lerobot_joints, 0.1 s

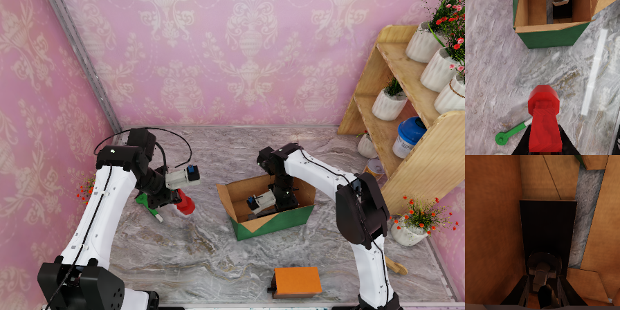R joints 33 123 102 -78 -4 -72, 306 -90 59, -20 -5 -98, 95 25 -20, 31. L joints -4 82 84 -80 22 71, 269 225 223, 17 -39 -91, -97 -24 -7, 22. Camera -117 69 891, 62 0 -78, 0 -100 0
{"right_j1.pos": 33.4, "right_j2.pos": 123.5, "right_j3.pos": 101.6, "right_j4.pos": -77.8, "right_j5.pos": -3.8, "right_j6.pos": -71.6, "right_grip.pos": 33, "left_j1.pos": -4.0, "left_j2.pos": 81.5, "left_j3.pos": 84.4, "left_j4.pos": -80.2, "left_j5.pos": 21.6, "left_j6.pos": 70.6, "left_grip.pos": 24}

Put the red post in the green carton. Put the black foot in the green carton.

{"right_j1.pos": 33.6, "right_j2.pos": 123.3, "right_j3.pos": 102.3, "right_j4.pos": -77.2, "right_j5.pos": -2.9, "right_j6.pos": -71.2, "right_grip.pos": 48, "left_j1.pos": -4.0, "left_j2.pos": 81.5, "left_j3.pos": 84.4, "left_j4.pos": -80.2, "left_j5.pos": 21.6, "left_j6.pos": 70.6, "left_grip.pos": 12}
